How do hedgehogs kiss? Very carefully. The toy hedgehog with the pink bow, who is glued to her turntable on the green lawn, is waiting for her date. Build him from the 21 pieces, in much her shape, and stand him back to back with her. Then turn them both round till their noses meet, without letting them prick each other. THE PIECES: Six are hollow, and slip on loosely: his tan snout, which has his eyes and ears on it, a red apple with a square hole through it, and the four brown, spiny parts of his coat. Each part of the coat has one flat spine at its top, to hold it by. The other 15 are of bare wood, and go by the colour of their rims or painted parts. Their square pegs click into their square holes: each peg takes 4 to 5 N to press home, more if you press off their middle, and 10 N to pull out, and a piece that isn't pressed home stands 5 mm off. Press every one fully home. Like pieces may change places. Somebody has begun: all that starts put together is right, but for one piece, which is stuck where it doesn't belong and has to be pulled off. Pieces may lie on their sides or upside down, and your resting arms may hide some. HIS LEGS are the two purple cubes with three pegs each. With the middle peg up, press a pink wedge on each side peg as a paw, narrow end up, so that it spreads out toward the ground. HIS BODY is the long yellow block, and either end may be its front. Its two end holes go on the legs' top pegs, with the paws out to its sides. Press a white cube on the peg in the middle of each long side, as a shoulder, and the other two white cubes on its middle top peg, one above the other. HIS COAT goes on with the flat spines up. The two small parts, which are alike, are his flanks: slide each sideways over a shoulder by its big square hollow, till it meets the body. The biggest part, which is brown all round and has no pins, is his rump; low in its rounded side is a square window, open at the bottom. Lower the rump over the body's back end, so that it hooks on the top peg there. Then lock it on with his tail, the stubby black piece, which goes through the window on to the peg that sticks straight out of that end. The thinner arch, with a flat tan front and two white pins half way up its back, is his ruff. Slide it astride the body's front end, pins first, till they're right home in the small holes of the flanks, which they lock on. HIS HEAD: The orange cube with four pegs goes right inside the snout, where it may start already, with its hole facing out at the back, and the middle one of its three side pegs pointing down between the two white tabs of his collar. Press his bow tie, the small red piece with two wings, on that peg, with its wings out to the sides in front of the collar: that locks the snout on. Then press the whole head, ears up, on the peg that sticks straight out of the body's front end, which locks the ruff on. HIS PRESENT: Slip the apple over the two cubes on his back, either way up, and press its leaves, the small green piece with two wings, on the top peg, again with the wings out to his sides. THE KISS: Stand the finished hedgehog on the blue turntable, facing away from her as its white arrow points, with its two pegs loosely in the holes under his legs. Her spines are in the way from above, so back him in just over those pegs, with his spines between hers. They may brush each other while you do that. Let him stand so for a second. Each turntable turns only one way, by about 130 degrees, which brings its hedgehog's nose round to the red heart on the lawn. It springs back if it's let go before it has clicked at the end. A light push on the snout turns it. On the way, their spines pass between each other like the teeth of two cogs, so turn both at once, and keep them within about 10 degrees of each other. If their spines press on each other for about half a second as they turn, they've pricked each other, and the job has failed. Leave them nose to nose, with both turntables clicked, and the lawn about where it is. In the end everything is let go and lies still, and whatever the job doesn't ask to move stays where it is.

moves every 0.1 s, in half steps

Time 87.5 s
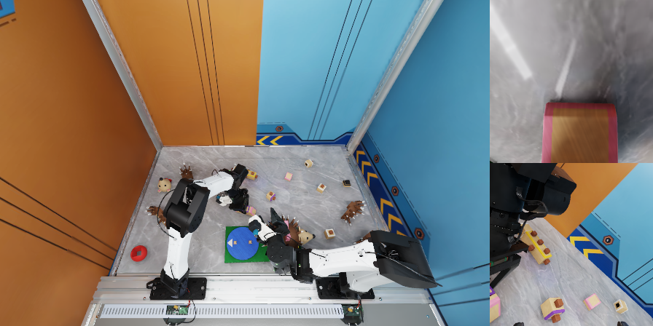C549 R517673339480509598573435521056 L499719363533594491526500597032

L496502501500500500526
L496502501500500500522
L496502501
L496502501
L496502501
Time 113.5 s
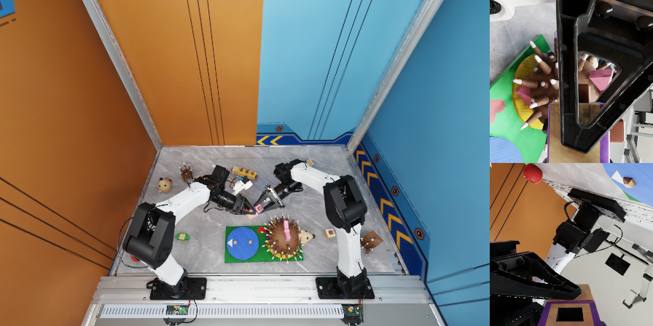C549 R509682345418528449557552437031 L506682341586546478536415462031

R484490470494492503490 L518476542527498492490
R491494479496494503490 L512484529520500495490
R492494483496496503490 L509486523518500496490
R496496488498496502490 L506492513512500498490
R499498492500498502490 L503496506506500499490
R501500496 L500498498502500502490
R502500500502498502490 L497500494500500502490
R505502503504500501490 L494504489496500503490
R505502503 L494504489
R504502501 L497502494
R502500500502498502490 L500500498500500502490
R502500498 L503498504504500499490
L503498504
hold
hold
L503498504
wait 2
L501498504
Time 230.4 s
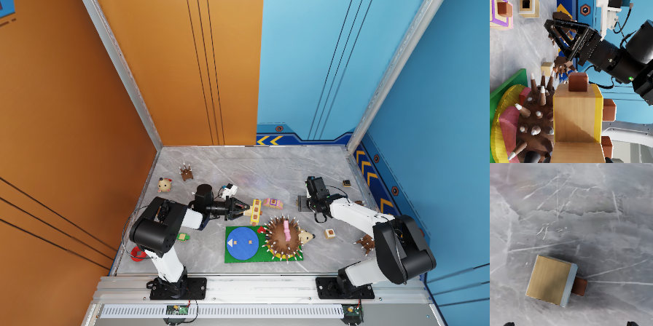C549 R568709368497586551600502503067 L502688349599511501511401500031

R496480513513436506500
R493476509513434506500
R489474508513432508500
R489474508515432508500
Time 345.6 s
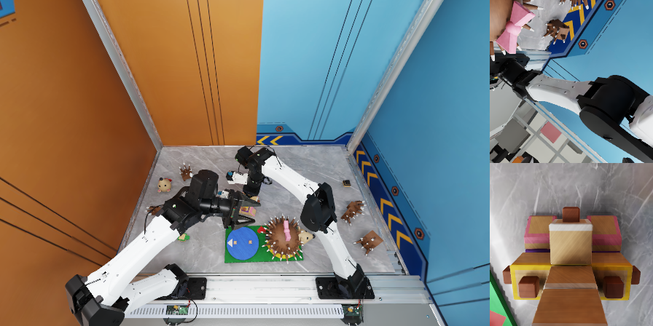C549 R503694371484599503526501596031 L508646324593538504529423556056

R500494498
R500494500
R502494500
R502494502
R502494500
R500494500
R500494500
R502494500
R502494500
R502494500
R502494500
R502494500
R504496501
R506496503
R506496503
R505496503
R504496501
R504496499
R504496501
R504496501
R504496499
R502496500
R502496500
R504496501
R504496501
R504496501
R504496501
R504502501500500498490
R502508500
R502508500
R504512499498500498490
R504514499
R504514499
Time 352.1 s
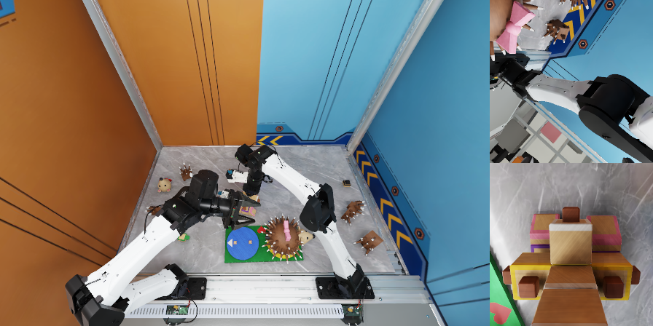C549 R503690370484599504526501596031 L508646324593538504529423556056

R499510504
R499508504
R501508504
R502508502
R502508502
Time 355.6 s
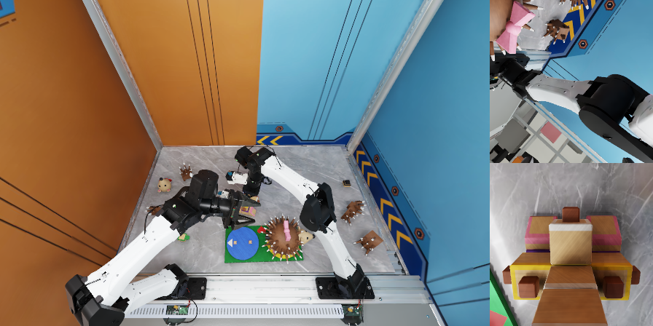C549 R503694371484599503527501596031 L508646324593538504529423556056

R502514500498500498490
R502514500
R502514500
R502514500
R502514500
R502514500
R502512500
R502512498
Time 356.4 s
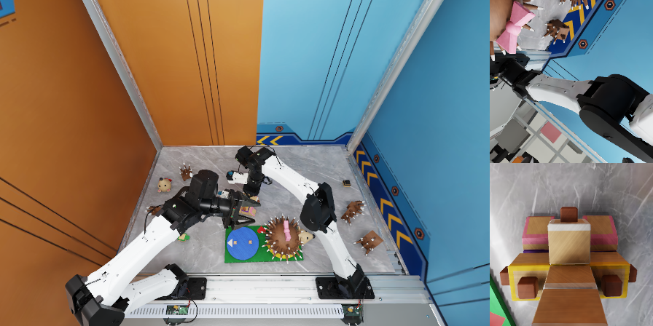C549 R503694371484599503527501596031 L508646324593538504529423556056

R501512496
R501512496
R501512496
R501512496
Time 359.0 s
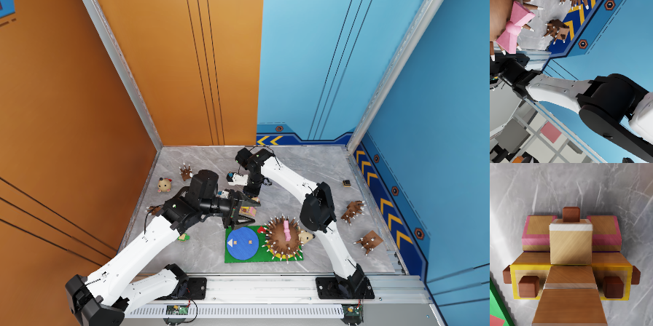C549 R503696371484599502527502596031 L508646324593538504529423556056

R523554491494500485490
R527566488491500479490
R527566488489500477490
R527564488489500477490
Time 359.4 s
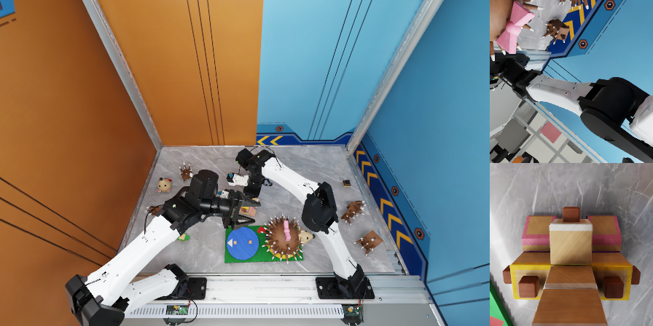C549 R503696370484599503527501596031 L508646324593538504529423556056

R527564490489500479490
R527564488489500479490
R509528495495500491490
R492490499501500504490
R496498499
R500506498498500498490
R502508498
R501506496
R502506498
R502506498
R502506498
R502506498
R502506498
R502506498
R500506498
R500506500
R500506500
R500506500
R500506500
R500506500
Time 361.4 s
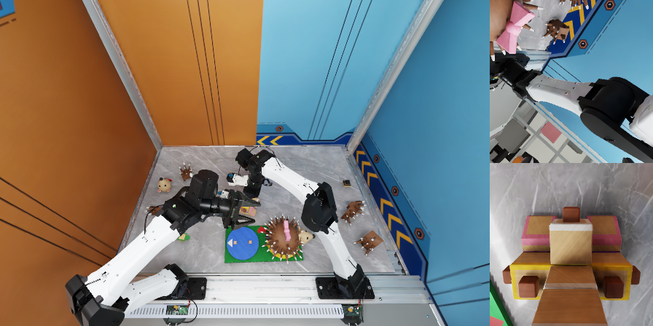C549 R503696370484599503527501596031 L508646324593538504529423556056

R500506500500500498526
R500506500500500498526
R500506500500500500522
R500496500
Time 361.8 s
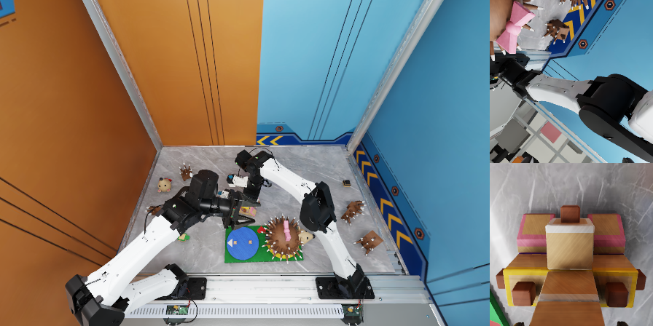C549 R503699370486599502527502596055 L508646324593538504529423556056

R498486500
R500486498
R509454495500498502500
R517420492498498500500
R527394490500510502500
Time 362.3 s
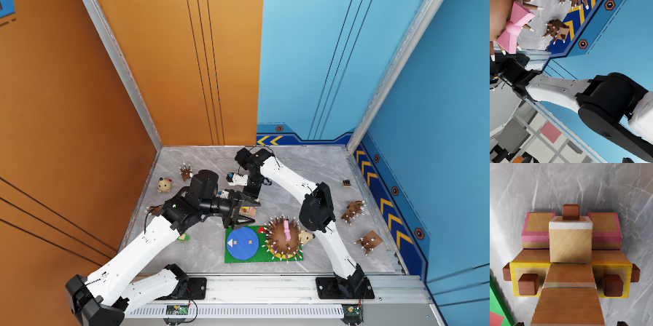C549 R503696370486599502526502596055 L508646324593538504529423556056

R540390484502522502500
R570424466500536498500
R587434458502546498500
R570436468508538503500
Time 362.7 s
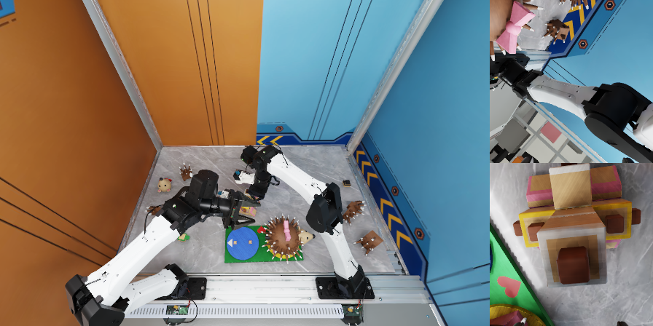C549 R513689365492600500540503592055 L508646324593538504529423556056

R560432484518542512500
R559446490522546513500
R549460491517540510500
R553458491520542511500
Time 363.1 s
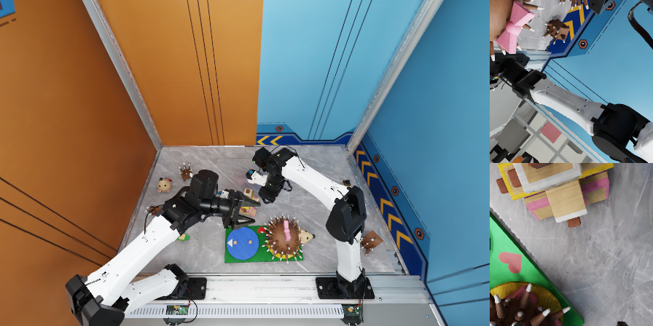C549 R523685361493600505556500583055 L508646324593538504529423556056

R557458490522546513500
R551464489518538512500
R557458490518542512500
R559462490520544511500
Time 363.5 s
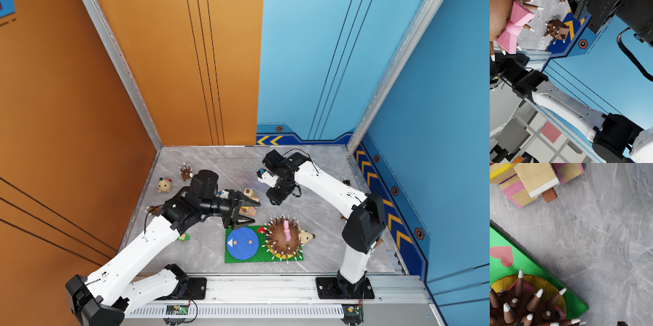C549 R532684358493599511570498571055 L508646324593538504529423556056

R554472485515538508500
R560470482515540508495
R564468481517544508495
R558474484515538508500
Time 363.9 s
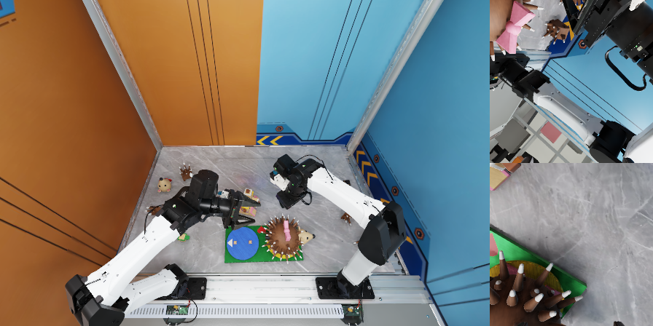C549 R542684353496599514582496557051 L508646324593538504529423556056

R564472481517542506500
R568474481517544506500
R560478482515538506500
R566476481515540506500
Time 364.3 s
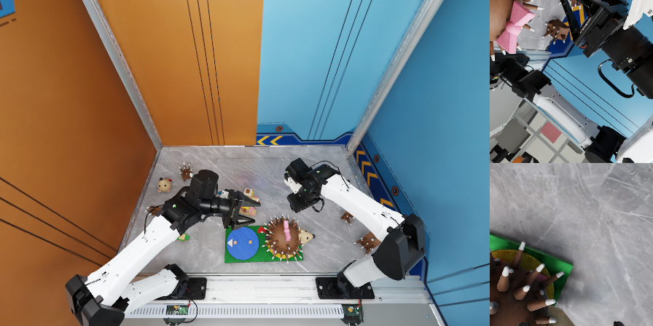C549 R551683350498599517590494542051 L508646324593538504529423556056

R571476476517544506500
R560480478515538504500
R566480477515540504495
R571482474515542504495
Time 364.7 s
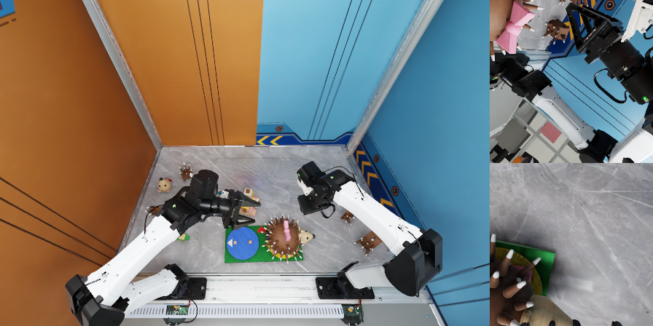C549 R561682346501598521597494523048 L508646324593538504529423556056

R565488475512538502500
R569484473512540502500
R573484470512542500500
R565490473510536501500
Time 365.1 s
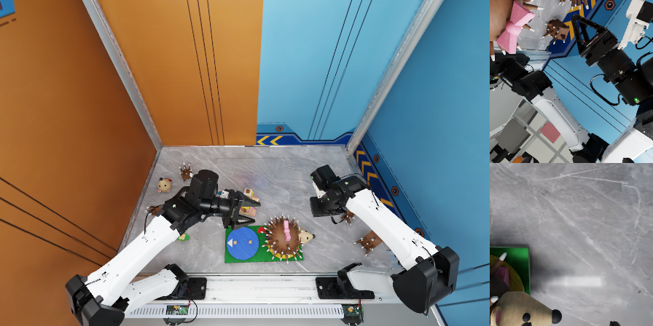C549 R571682343505597523600494503047 L508646324593538504529423556056

R570490466510538501500
R574490464512542500500
R564490469510536499500
R568490467510538499495
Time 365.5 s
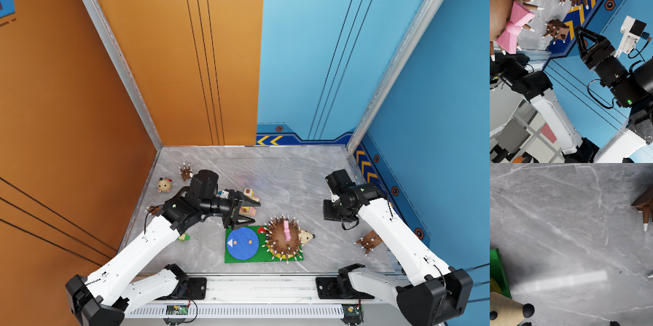C549 R582681338510597524599494485046 L508646324593538504529423556056

R572492466510540499495
R564496467508534499500
R566492463510534499500
R570492464510538499500
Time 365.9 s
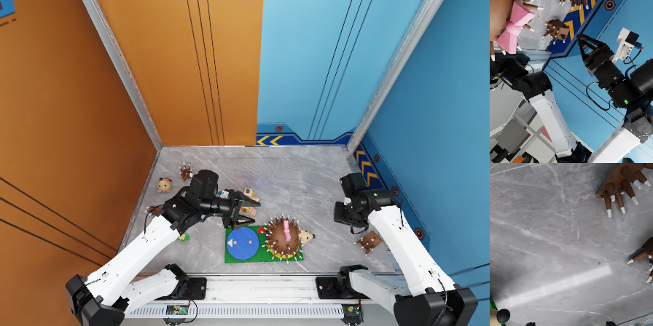C549 R592681334514596523594494466042 L508646324593538504529423556056

R560496468510532499500
R560496466510532499500
R564498463510532497500
R556498468508528497500
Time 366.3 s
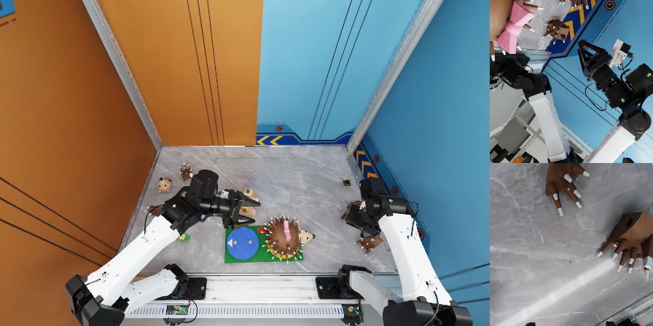C549 R603681329519596521584495446042 L508646324593538504529423556056

R556500468510528499495
R560504468510530499495
R551504473510526499500
R552508481512526496500
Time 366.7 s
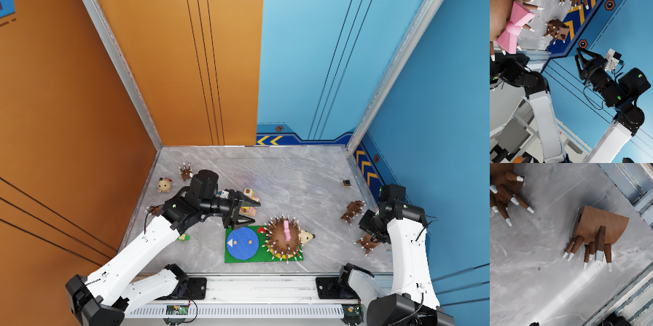C549 R613683323523596516572495431038 L508646324593538504529423556056

R553514487514526496500
R549512487514524496500
R534524497516522496500
R519530509515518494500
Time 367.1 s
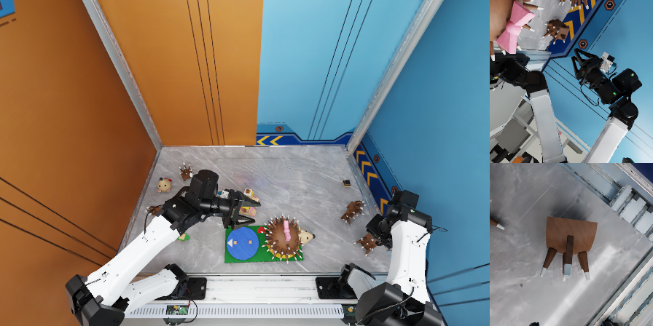C549 R620686320525596514562495421038 L508646324593538504529423556056

R516536512515520494500
R516526512515522494500
R518512514515518492500
R518510512513514492500
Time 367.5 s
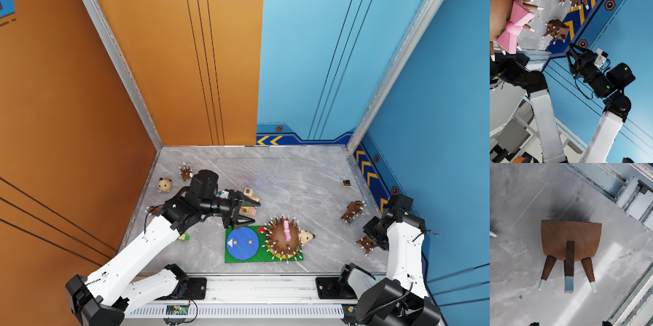C549 R620692321525596514556497417038 L508646324593538504529423556056

R517508510513512490500
R515510508511510492500
R515510508509508493500
R517510508509508491500
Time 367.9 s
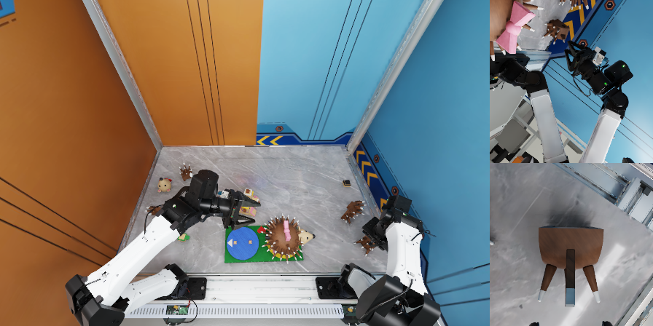C549 R621695321525596514554498416038 L508646324593538504529423556056

R515510508509506491500
R513504506509506491500
R513498504509506493500
R513494504509506493500
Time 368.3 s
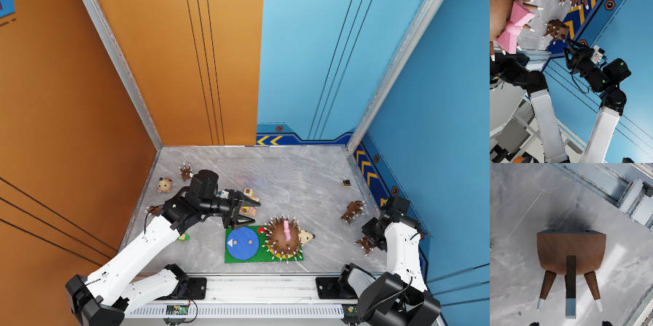C549 R622697322526596514553498415038 L508646324593538504529423556056

R510494503509506493500
R508494503509504493500
R506494503507504493500
R506494501507504493500
R506494501507504493500
R508494501507504493500
R508494501507504493500
R506494501507504493500
R506494501507504493500
R506494501507504493500
R506494501507504493500
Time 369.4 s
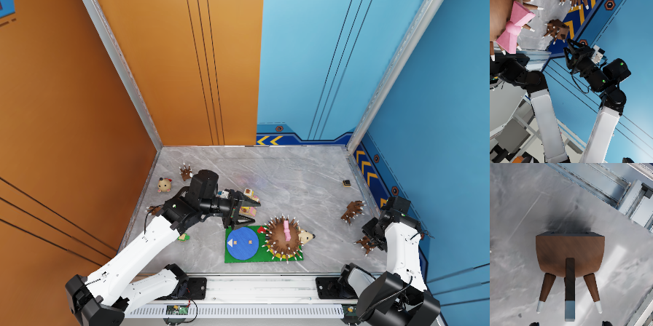C549 R622697322526595514553498415038 L508646324593538504529423556056

R513508506509504493500
R515518510509502493500
R518526514507500495500
R518522516507500495500
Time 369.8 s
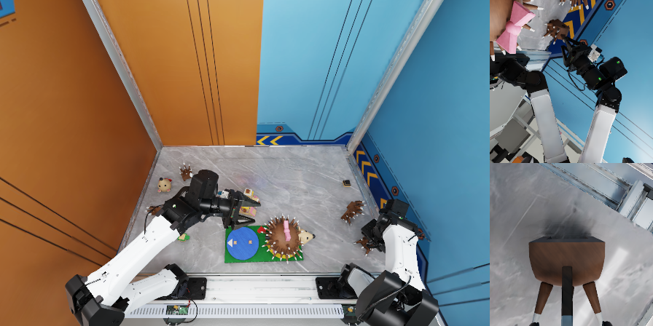C549 R623701322528595515551499414038 L508646324593538504529423556056

R516514516507498495500
R514510514505498495500
R512510513506498497500
R512514511
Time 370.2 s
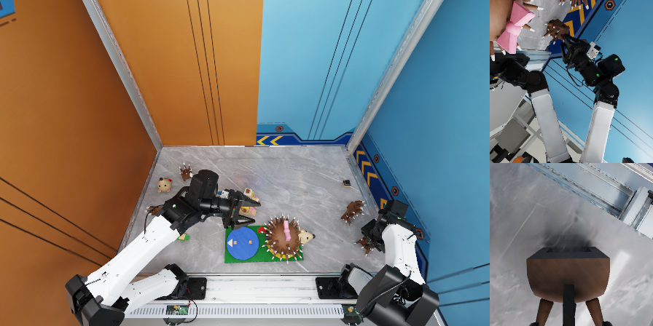C549 R625703323529594516550499414038 L508646324593538504529423556056

R509516509
R508514511504496497500
R506508511504496497500
R505502509504496497500
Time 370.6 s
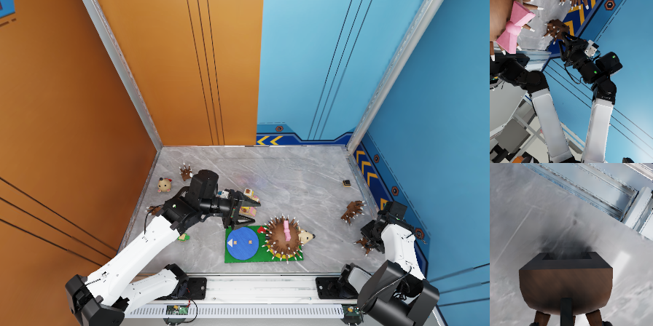C549 R626706324529594516550499413038 L508646324593538504529423556056

R503498508504496497500
R503498506504496497500
R503498504
R501498504
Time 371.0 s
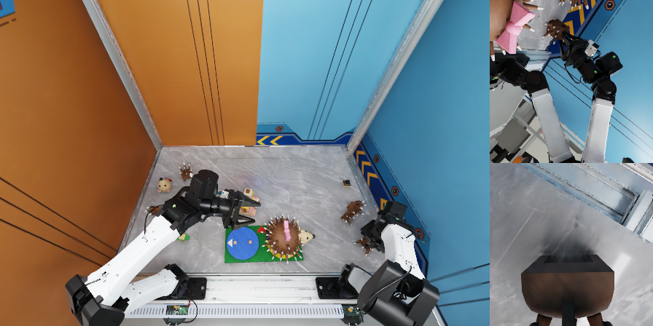C549 R626706324529594516550499414038 L508646324593538504529423556056

R501498504
R501498504
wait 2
R501498504
R501498504
R501496504
hold
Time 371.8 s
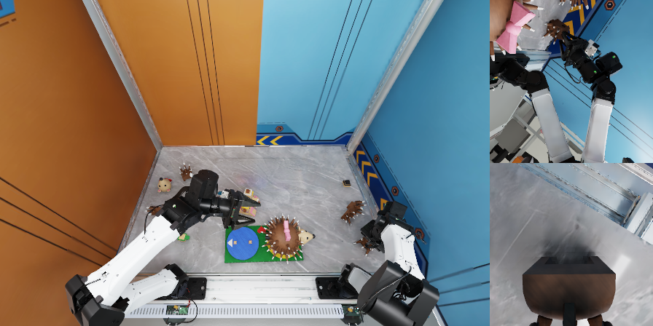C549 R626706324530594517551499414038 L508646324593538504529423556056

hold
hold
R500498502502498502463
R500498502502498502463
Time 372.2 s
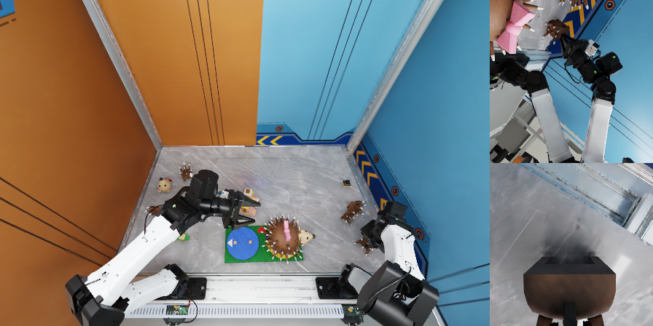C549 R626706324530594517552500414011 L508646324593538504529423556056

R500498502502500502485
R498498502502500500495
R500498502502500500495
R500498502502500500495
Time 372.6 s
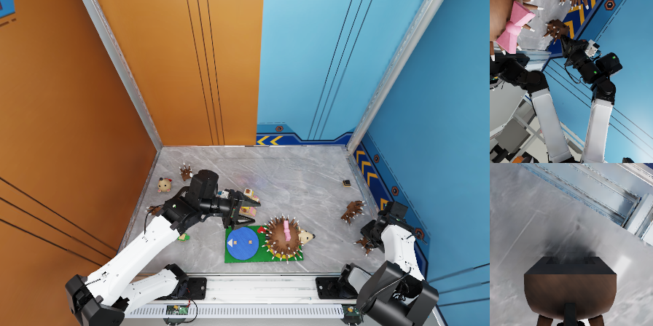C549 R626705325530594518552500414007 L508646324593538504529423556056

R498462500
R496424499500502500495
R495378505
R495354509502502498495
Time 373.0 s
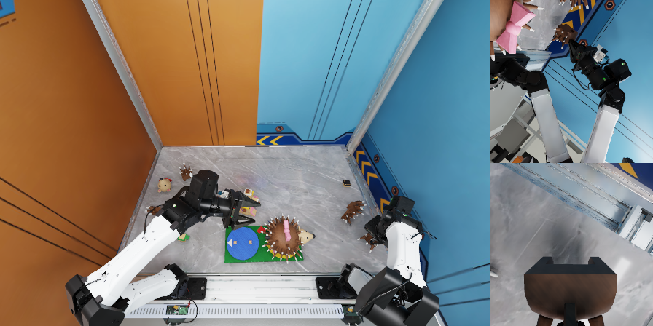C549 R627697325531593519552501414007 L508646324593538504529423556056

R483358496
R473372479494504503495
R466380474489498506495
R463384479487490506495
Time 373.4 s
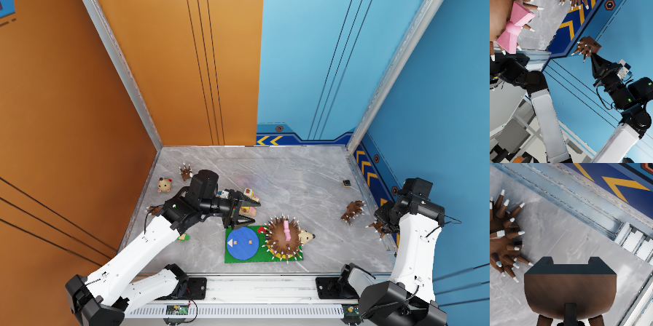C549 R625672328533591525554504416007 L508646324593538504529423556056

R461398495485476506495
R457414508483464506495
R456440520483454506495
R458454530483450506495
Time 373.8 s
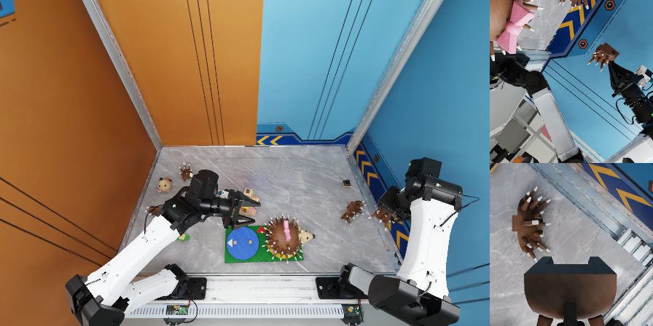C549 R620655332528592526568500427007 L508646324593538504529423556056

R460468536487446506495
R461472544489446506495
R461478552490444503495
R461482558492442503495
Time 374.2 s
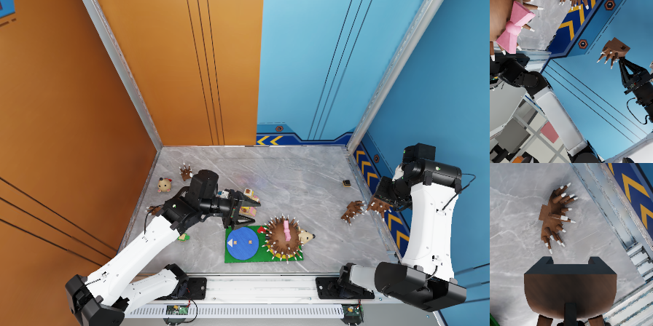C549 R615651340520594528585497448007 L508646324593538504529423556056

R460488560494442503495
R460490560494444503495
R456490560496444503495
R454492563498442502495
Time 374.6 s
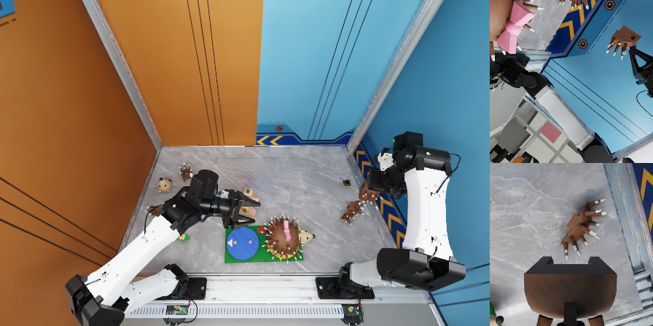C549 R610650350512595530596496474007 L508646324593538504529423556056

R448494562499442504495
R444496560499442504495
R437496559499442504495
R433500556499442504495
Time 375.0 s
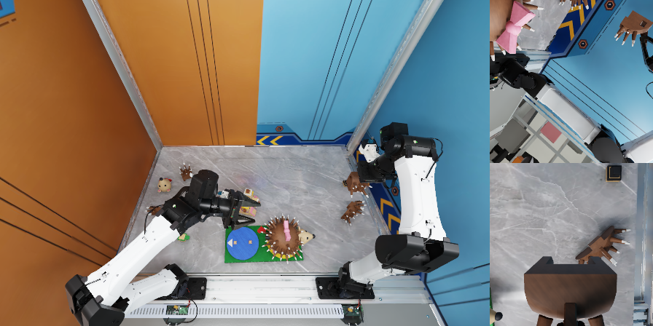C549 R604650359504595531600496498007 L508646324593538504529423556056

R428500550501442504495
R424502549501444504495
R417502545501444504495
R413502544501444504495
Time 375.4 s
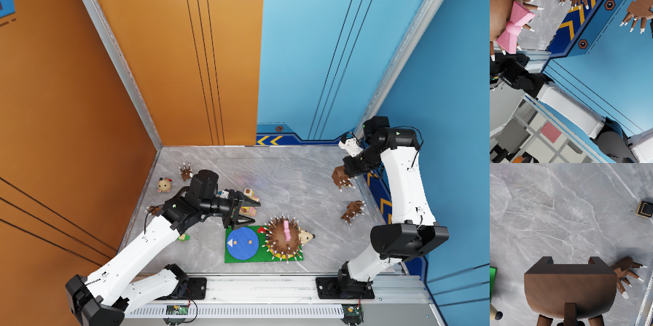C549 R591651368494595530595496530007 L508646324593538504529423556056

R408502537501444506495
R405504529501446506495
R428502518501460506495
R427502512501462506495
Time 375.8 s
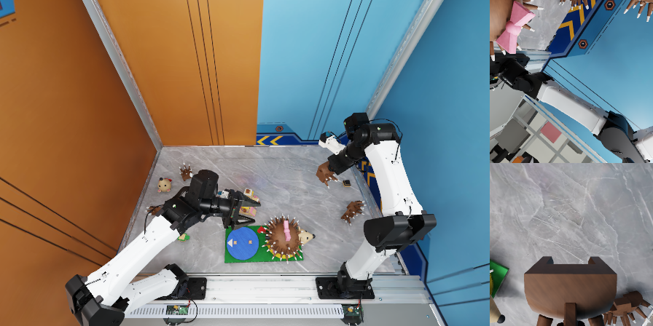C549 R579652373486595528585496553007 L508646324593538504529423556056

R421502513501460506495
R427500512501464506495
R416504507499462506495
R413506502499462506495
